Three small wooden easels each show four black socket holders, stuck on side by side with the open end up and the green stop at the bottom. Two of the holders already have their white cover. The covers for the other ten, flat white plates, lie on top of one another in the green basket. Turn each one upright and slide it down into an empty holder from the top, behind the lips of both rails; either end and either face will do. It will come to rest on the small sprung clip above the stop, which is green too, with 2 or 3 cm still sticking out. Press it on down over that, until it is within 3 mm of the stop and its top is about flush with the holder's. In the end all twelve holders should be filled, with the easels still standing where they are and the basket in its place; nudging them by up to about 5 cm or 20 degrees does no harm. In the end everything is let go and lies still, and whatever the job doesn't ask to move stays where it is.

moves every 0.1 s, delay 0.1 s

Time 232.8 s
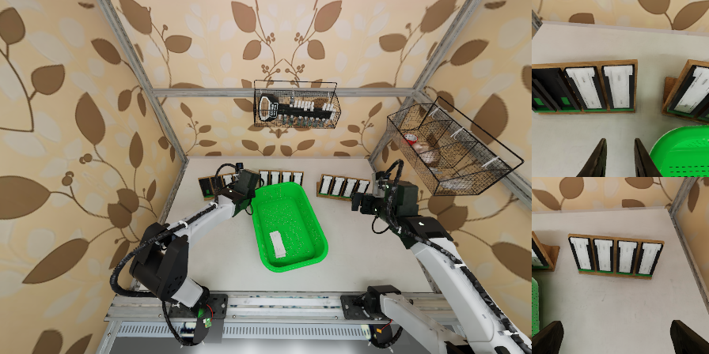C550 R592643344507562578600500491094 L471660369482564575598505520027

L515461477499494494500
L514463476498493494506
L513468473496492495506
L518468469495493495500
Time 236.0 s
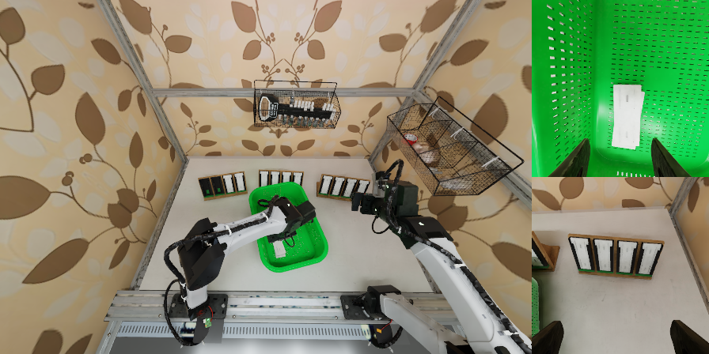C550 R592643344507562578600500491094 L508676321487596524595505531054

L504493504502500497500
L504492504502500497500
L503492503502499497500
L503492503502499497500
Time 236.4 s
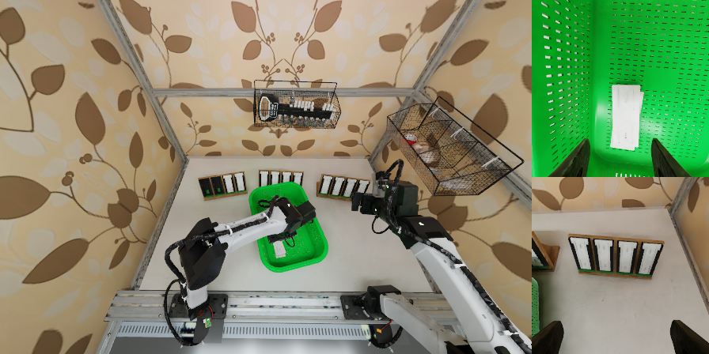C550 R592643344507562578600500491094 L509676322487596524595505531054

L503492503502500497500
L502492503502500497500
L502492502
L502492502
L501493502
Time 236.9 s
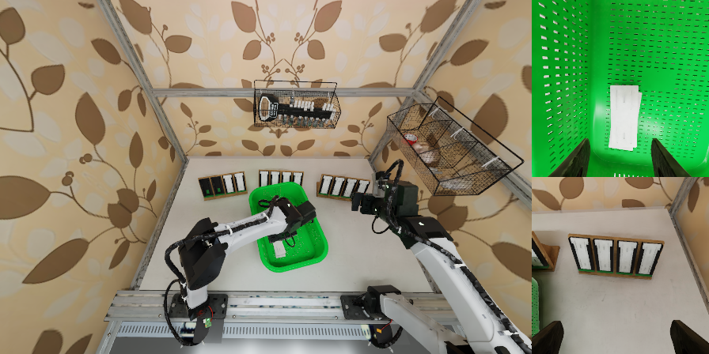C550 R592643344507562578600500491094 L509676322488596524595504531054

L501493502
L501493502
L501496501
L501498501
hold
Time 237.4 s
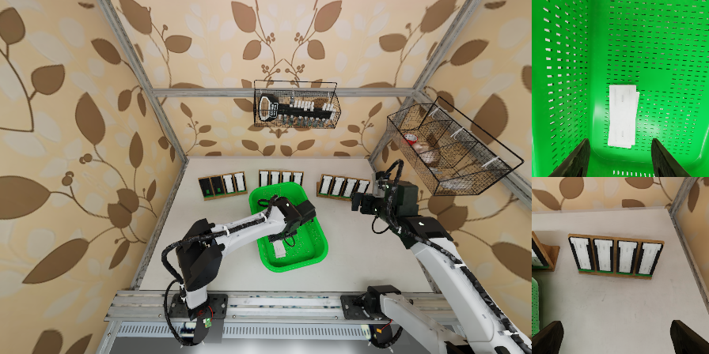C550 R592643344507562578600500491094 L509674322490596525595502531054

hold
hold
hold
hold
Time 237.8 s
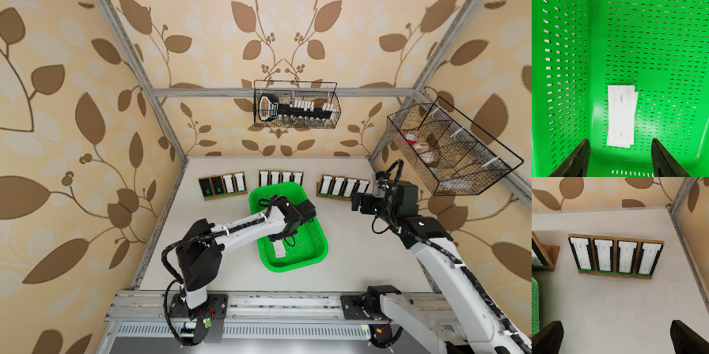C550 R592643344507562578600500491094 L510674322490596526595501531054

hold
L498510503498500500500
L497518506
L497530509496501499500
L495539510495501500500
L494543509494502500500
L497537505495502501500
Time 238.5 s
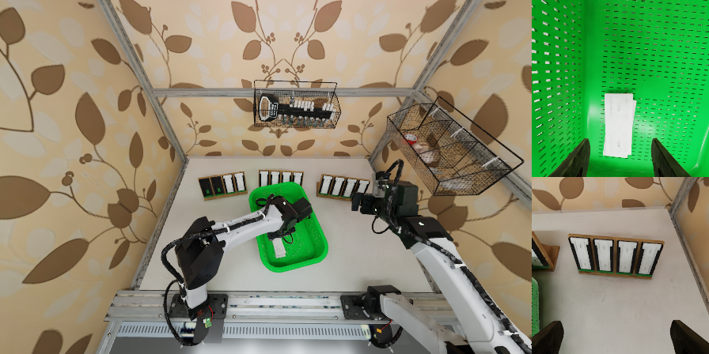C550 R592643344507562578600500491094 L509678326493597525595499532054

L499535502495502501500
L499531500496502501500
L497531499496502502500
L495531499496501503500
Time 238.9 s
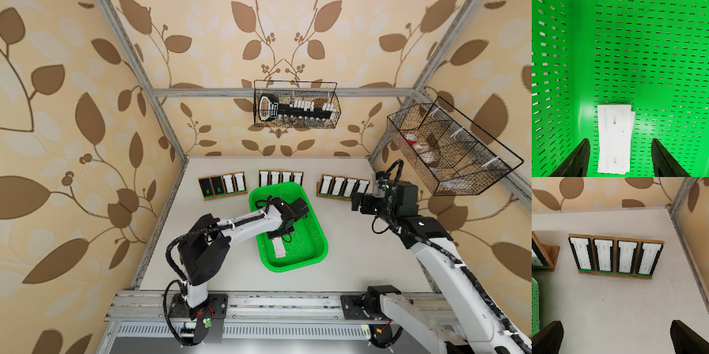C550 R592643344507562578600500491094 L510684327495597524595497531054

L495529499496501503500
L495525498496501503500
L494524497496501503500
L494525496496501503500
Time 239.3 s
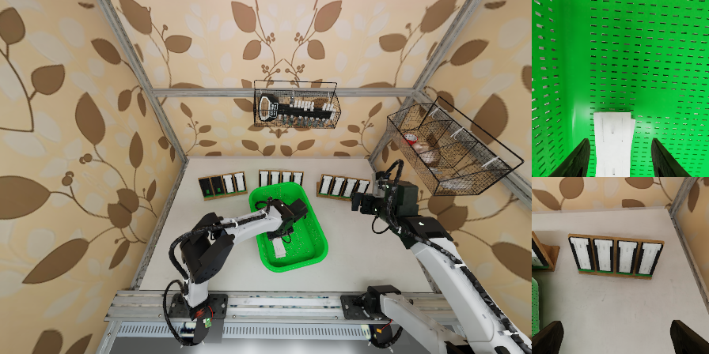C550 R592643344507562578600500491094 L510687328496597523595497530054

L493528495496501504500
L493526495496501504500
L493523495496501504500
L493520495496501504500
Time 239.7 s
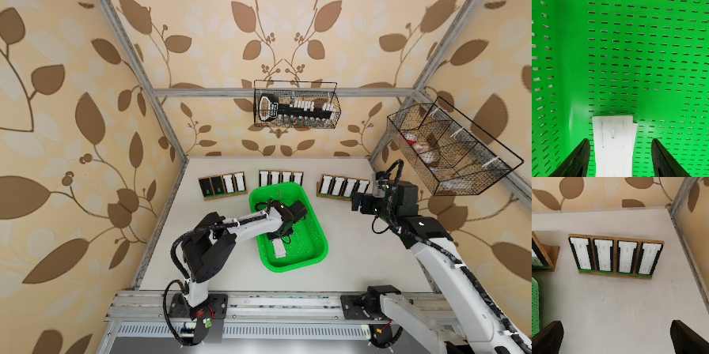C550 R592643344507562578600500491094 L510689328496597523595497530054

L493519495496501504500
L492519495496501504500
L493516495496500504500
L495509497498500502500
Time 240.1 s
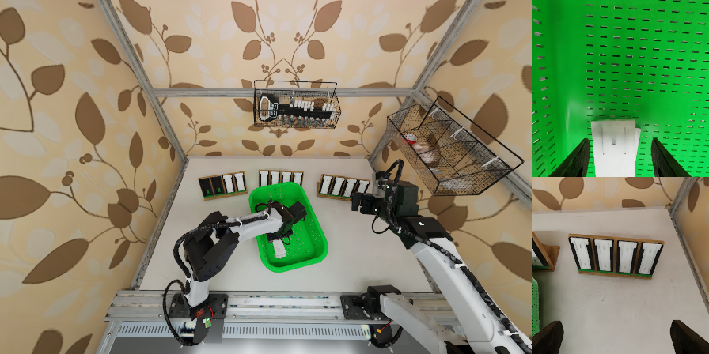C550 R592643344507562578600500491094 L509693327494598521595499530054

L499502499
hold
hold
hold
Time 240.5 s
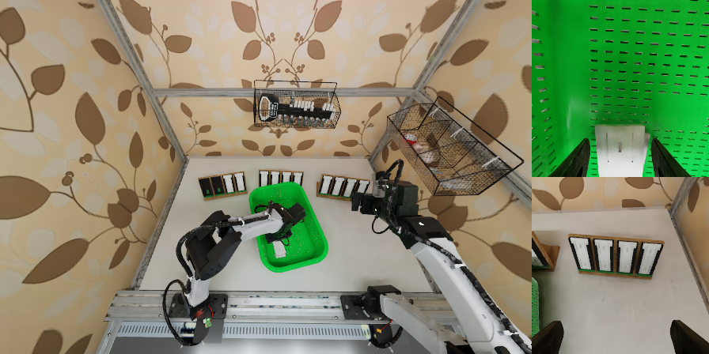C550 R592643344507562578600500491094 L508695327493598520596501530054

L500499500500500500479
L500499500500500500479
L500499500500500500488
hold
